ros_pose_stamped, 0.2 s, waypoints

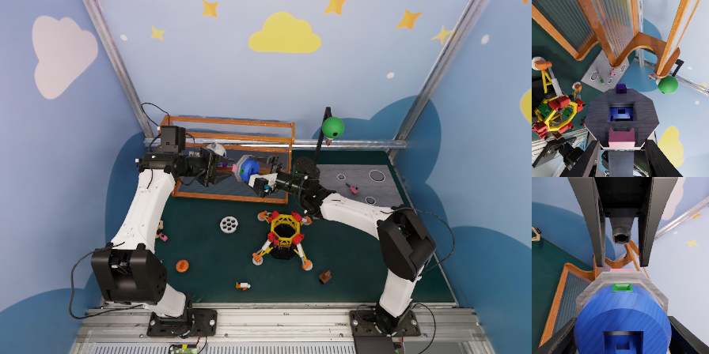R 380 108 290, 41 91 -3, 55 -22 81, 75. L 367 174 317, 43 -75 -50, 56 -22 80, 42. Camera -138 74 882, 64 -2 -77, 0 -100 2
right_pose: {position: {x: 0.3798, y: 0.1077, z: 0.2899}, orientation: {x: -0.362, y: -0.621, z: -0.692, w: 0.070}}
right_gripper: {position: 0.0751}
left_pose: {position: {x: 0.3670, y: 0.1738, z: 0.3168}, orientation: {x: 0.779, y: 0.378, z: 0.031, w: 0.499}}
left_gripper: {position: 0.0425}

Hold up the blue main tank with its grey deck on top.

right_gripper: {position: 0.0605}
left_pose: {position: {x: 0.3688, y: 0.1688, z: 0.3137}, orientation: {x: 0.779, y: 0.378, z: 0.031, w: 0.499}}
left_gripper: {position: 0.0435}
